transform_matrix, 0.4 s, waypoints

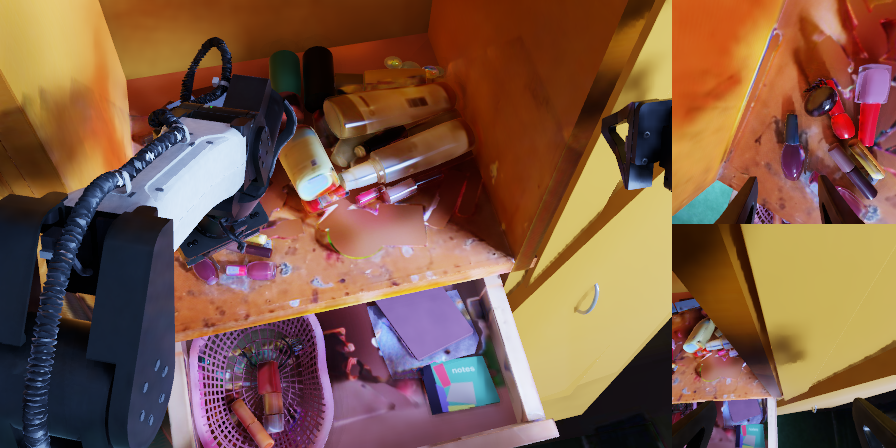R 273 -272 302, 83 2 -56, 1 -100 -3, 94. L 386 155 70, 29 33 -90, 45 -88 -18, 43. Camera -59 75 705, 56 -10 -82, -18 -98 0
right matrix: 0.561 0.006 0.828 0.273 -0.019 -1.000 0.020 -0.272 0.828 -0.027 -0.560 0.302; gripper: 0.094
left matrix: 0.847 0.447 0.287 0.386 0.352 -0.877 0.327 0.155 0.398 -0.176 -0.900 0.070; gripper: 0.043

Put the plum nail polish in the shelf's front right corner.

right matrix: 0.560 0.007 0.829 0.273 -0.018 -1.000 0.020 -0.272 0.828 -0.027 -0.559 0.302
left matrix: 0.858 0.440 0.264 0.384 0.394 -0.894 0.213 0.159 0.330 -0.079 -0.941 0.012; gripper: 0.044
